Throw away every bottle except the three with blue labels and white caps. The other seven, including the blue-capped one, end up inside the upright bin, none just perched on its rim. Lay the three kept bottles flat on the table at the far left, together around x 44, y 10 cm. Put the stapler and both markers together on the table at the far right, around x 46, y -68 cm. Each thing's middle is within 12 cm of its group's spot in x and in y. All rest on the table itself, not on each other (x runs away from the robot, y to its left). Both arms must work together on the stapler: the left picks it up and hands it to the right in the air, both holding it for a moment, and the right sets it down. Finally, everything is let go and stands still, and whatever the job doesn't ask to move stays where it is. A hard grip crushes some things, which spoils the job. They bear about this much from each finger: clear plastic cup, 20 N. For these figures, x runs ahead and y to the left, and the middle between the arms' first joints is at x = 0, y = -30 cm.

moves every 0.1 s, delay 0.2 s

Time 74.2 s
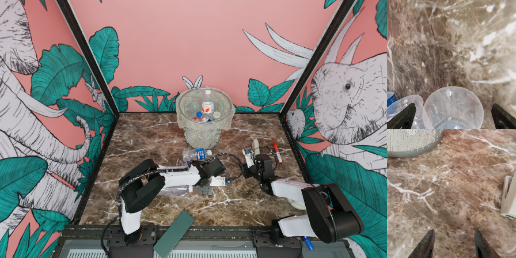C550 R568701367480564574595493531046 L520707344520592533489535407088

L499504500499500499484
L499503500499500499491
L499503500
L499503500
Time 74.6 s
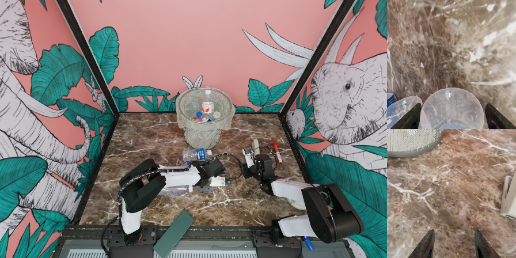C550 R568701367480564574595493531046 L520708344520592533489535407073

L499504500
L500503500499500499479
L501502500499500499479
L501501499499500500489
L501501499500500500492
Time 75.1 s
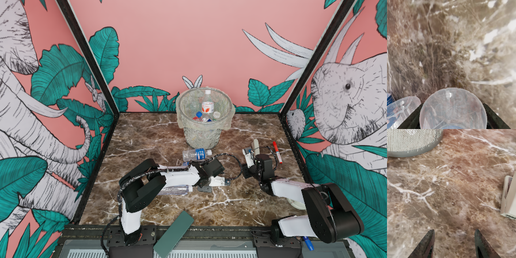C550 R568701367480564574595493531046 L519708344521592532489535407062

L501501499500500500492
L501501499499500500492
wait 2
L496493497498500502484
L492485495497500503490
L483468495496498505490
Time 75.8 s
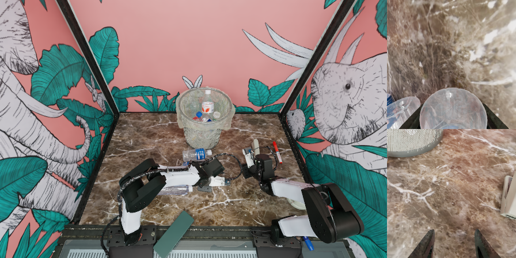C550 R568701367480564574595493531046 L519708344521592532489535407060

L476452497496495505490
L468441507497490501490
L463439514499486497490
R492503493496495498500 L448451522498479496490
